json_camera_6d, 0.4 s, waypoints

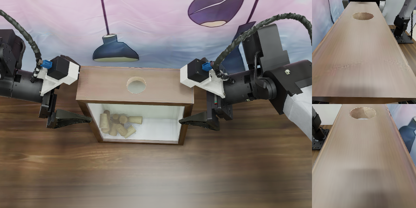R 60 -9 707, -85 18 49, 3 -92 40, 93. L -139 -13 709, 92 18 34, -3 91 -42, 93. Camera 859, 0 -40 -92
{"right": {"position": [0.060, -0.009, 0.707], "rotation": [-0.523, -0.357, -0.774, 0.032, -0.916, 0.400], "gripper": 0.093}, "left": {"position": [-0.139, -0.013, 0.709], "rotation": [0.381, -0.375, -0.845, -0.030, 0.908, -0.417], "gripper": 0.093}}

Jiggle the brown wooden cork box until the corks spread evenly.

{"right": {"position": [0.060, -0.013, 0.706], "rotation": [-0.521, -0.360, -0.774, 0.048, -0.918, 0.394], "gripper": 0.093}, "left": {"position": [-0.140, -0.016, 0.711], "rotation": [0.382, -0.373, -0.845, -0.021, 0.911, -0.411], "gripper": 0.093}}
